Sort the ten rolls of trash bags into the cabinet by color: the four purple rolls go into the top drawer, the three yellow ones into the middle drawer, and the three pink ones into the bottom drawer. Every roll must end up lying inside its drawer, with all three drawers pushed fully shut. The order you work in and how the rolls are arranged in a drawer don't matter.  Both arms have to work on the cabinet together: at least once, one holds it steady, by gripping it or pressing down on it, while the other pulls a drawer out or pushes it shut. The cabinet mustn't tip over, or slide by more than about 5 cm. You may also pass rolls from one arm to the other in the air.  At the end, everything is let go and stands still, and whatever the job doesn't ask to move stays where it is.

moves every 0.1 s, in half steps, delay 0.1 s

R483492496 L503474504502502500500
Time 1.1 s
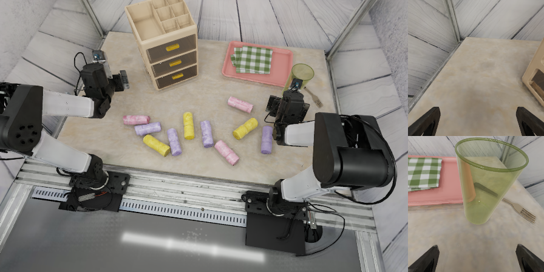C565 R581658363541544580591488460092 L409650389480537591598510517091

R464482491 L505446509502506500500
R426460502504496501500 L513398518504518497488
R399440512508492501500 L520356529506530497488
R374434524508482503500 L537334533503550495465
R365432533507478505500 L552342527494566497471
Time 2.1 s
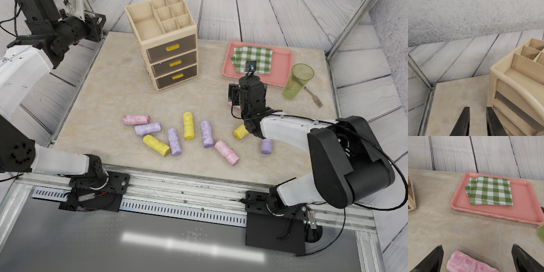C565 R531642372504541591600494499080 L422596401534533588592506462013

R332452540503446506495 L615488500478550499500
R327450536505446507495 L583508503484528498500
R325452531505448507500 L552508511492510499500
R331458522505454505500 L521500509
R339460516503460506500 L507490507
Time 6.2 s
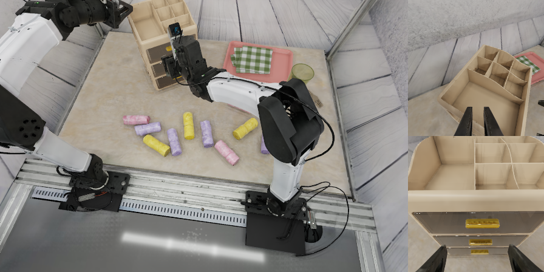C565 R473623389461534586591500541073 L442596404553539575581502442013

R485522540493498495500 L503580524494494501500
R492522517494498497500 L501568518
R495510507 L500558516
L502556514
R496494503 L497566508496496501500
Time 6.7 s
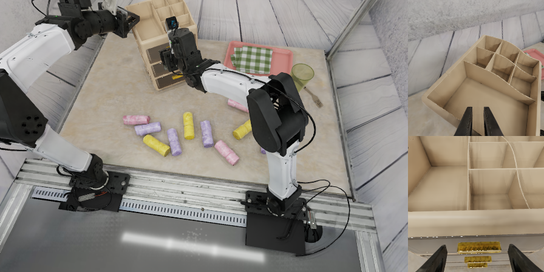C565 R471625395463537585592499540073 L444605406554537576581502441013

R498494502 L493556505492496501500
R498494502502498502500 L488546504488496504500
R498496500 L488548502484496504500
R498496500 L492548501484496504500
R498496500 L490548503484496504500
R496494501 L490548503484496504500
R496496501 L490548503484496504500
R496496501 L490548501484496504500
R498496500 L490548503484496504500
R498496500 L490548501484496504500
R498496500 L490548501484496504500
R498496500 L490548501484496504500
R498496500 L490548501484496504500
L490548501484496504500
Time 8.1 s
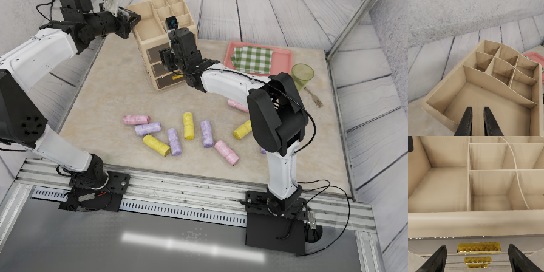C565 R471625395463536586592499540073 L444605407555534577581504441013

L492546501484496504500
L494546501486498504500
L492544503486496502500
L492542501486496502500
L492542501486496502500
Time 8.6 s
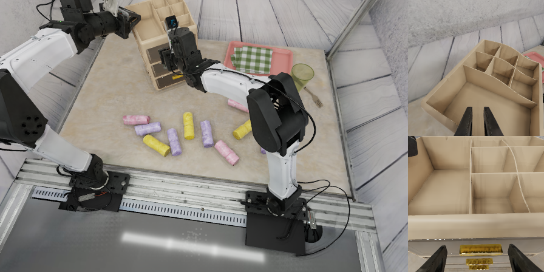C565 R471624395462536585591500541073 L444605407555534576581504441013

R505502503498500498495 L494542501486496502500
R505502505497500496495 L494542501486496502500
R503502506497500496487 L492542501486496502500
R501502504497500496490 L492542503486496504500
R498502502498498498495 L492544501486496504500
L492542501486496502500
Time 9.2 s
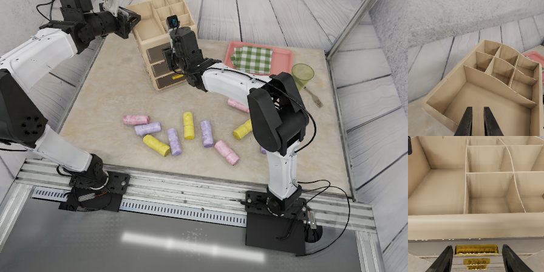C565 R472624396462536585591500540059 L444605407555534576581504441013

L492542501486496502500
L492542503486496502500
R496500501500500498478 L492542501486496502500
R498500500500500498478 L492542501486496502500
R498500502500500498489 L492542501488496502500
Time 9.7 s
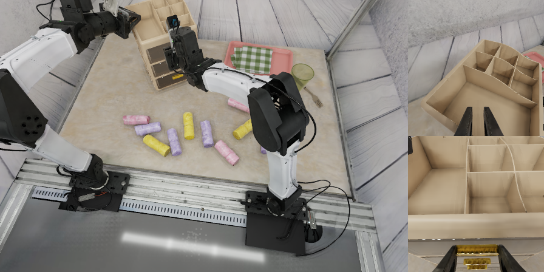C565 R471625396461536585591500541047 L444605407555534576581504441013

R498500500500500498491 L492542501488496504500
R498500500500500498491 L492544501486496504500
R498500502500502498491 L492544501486496502500
L492544501486496502500
L492544501486496502500
R507500477 L492544501486496502500
R518502453 L492544501486496502500
R536504412 L492544501486496502500
R552504382 L492544501486496504500
R559502371 L492544501486496504500
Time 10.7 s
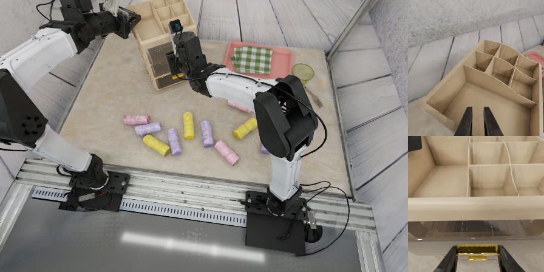C565 R476625386461536585591500541047 L444605407555534576580504441013

R557502373 L492544501486496502500
R548502394 L492542503486496502500
R538502412 L492542503486496502500
R528502438 L492542501486496502500
R521502451 L494542501486496502500
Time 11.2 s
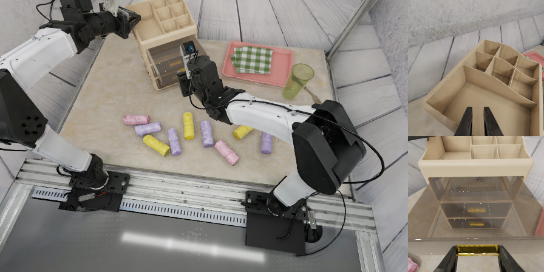C565 R485625367462536585591500541047 L444605407555534576581504441013

R513500466502502500509 L492542501488496504500
R511500476 L494542501488496504500
R508500483 L494542501486496502500
R506500485 L492544501486496502500
R506500483 L492544501486496502500
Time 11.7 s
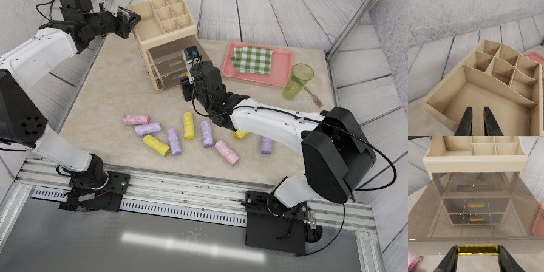C565 R486625365462536585591500541047 L444605407555534576580504441013

R506500483500502498521 L492544501486496504500
R506500485500502498521 L494544501486496504500
R506500485500502500512 L494544501486496502500
R508498487 L494542501488496502500
R508496487 L492542503488496502500
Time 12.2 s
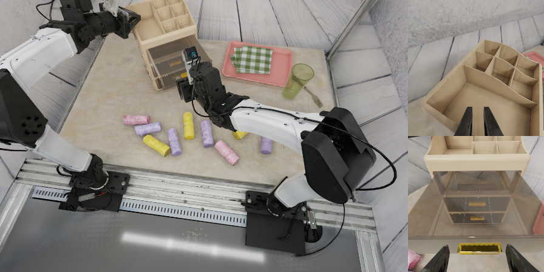C565 R485625365462537585591500541068 L444605407555534576580504441013

R509496489 L492544501486496504500
R518500473500504498500 L494544501486496504500
R530506457 L492544501486496502500
R564518435493510495500 L494544501486496502500
R590524421489518493500 L494542501486496502500
R624536420481530493500 L492544501486496502500
R646550421474540489500 L492544501486496504500
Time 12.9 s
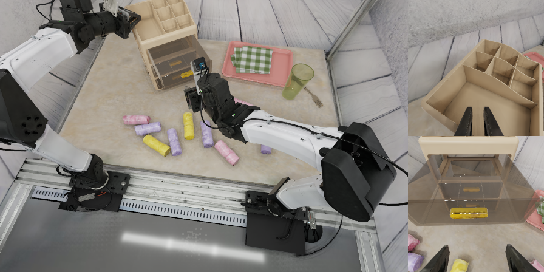C565 R496628354467542585593499537068 L444605407555534576580504441013

R659568423466548489500 L492542501488496504500
R665580422460554487500 L494542501486496502500
R666588416454558488494 L494542501486496502500
R667594408452558489494 L492544501486496502500
R662598403451554493495 L492542501488496504500
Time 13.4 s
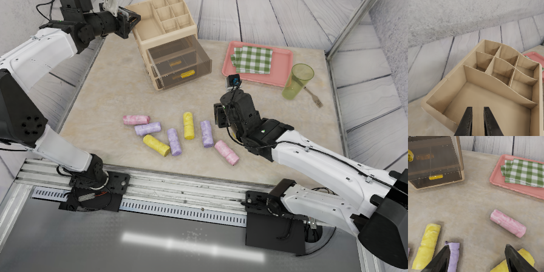C565 R523637341492560580600500509062 L444605407555534576580504441013

R657602397449550497500 L494542501488496504500
R642600403453540498500 L492544501486496502500
R624598408458530500500 L492544501486496502500
R595586430470518500500 L492544501486496502500
R570574450480510503500 L492544501486496502500
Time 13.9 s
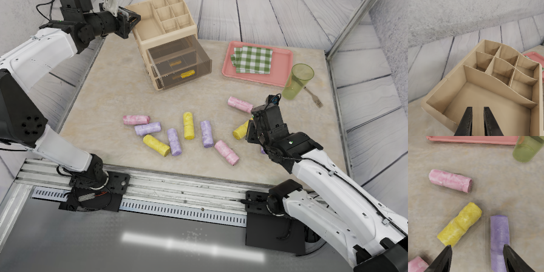C565 R552652327514577562598499479061 L444605407555534576580504441013

R538558470488500502500 L494544501486496502500
R518544485494494501500 L494544501486496502500
R504520497498492500500 L492544501486496504500
R501500504502496500500 L492544501486496504500
R499496504 L494544501486496502500
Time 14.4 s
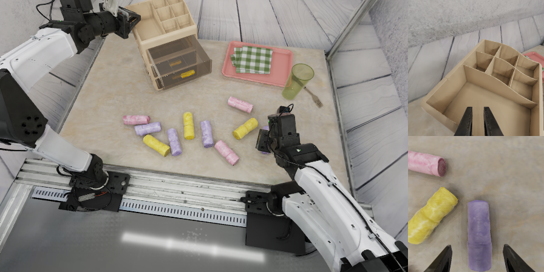C565 R558659324514580559597499477061 L444605407555534576580504441013

R498496502 L494542501486496502500
R498496502 L494542501486496502500
R499494504 L492544501486496504500
R499494504 L492542503488496504500
R500494502 L494542501488496502500
R500494502 L494542501486496502500
R498494502 L494544501486496502500
R498494502 L494544501486496504500
R500494502 L494544501486496504500
R500494502 L492544501486496502500
R500494502 L492542501486496502500
R498494502 L492542501486496502500
R498494502 L494542501486496502500
R500494502 L494542501488496504500
R500494502 L494542501488496504500
R498494502 L492544501486496502500
R498494502 L492544501486496502500
R500494502 L494544501486496502500
R500494502 L494544501486496502500
R498494502 L492544501486496504500
R500494502 L492544501486496504500
R500494502 L494544501486496502500
R500494502 L494542501488496502500
R500494502 L494542503486496502500
R503514508500500500500 L492544501486496504500
R508534513498498500500 L494544501486496504500
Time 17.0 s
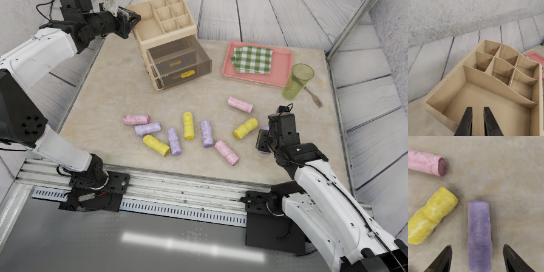C565 R558659325514580559597499478061 L444605407555534576580504441013

R511558519 L492544501486496502500
R511576519 L492542501488496502500
R504568514 L492542501488496502500
R500550512504496501500 L494544501486496502500
R495532511508496503500 L494544501486496502500
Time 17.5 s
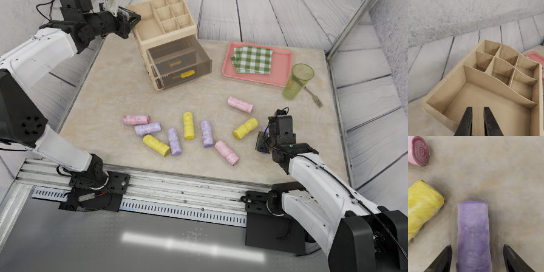C565 R560671326515583554597497478061 L444605407555534576580504441013

R497524508508498503500 L494544501486496504500
R498518502504498501466 L492544501486496504500
R500514498502498500466 L492544501486496502500
R499510494500500500482 L492544501486496502500
R501512492 L494544501486496502500
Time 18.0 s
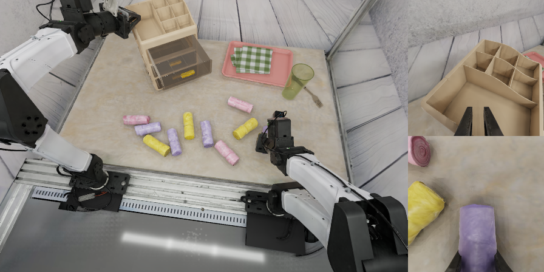C565 R559673328513581558598499479029 L444605407555534576580504441013

R501512492 L494544501486496502500
R501512492 L492544501486496504500
R501512492 L492544501486496504500
R501512492498500500492 L494544501486496502500
R501512492498500500492 L494542501488496502500
R501510492498500500494 L494542501488496502500
R501510490496500501495 L492544501486496504500
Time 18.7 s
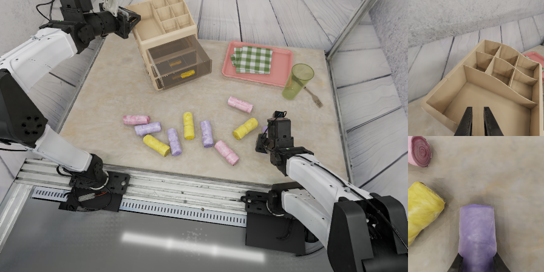C565 R559673329513580558598499479027 L444605407555534576580504441013

R501510490496500501495 L492546501486496504500
R501512490496500501495 L494544501486496502500
R501510490496500499505 L492544501486496502500
R501510490 L492544501486496502500
R498480498500500500500 L492544501486496504500
R495446507502502500500 L492544501486496504500
R477404511504498497500 L494544501486496502500
R464372517506496497500 L494542501486496502500
R437370513499490496500 L492542501488496502500
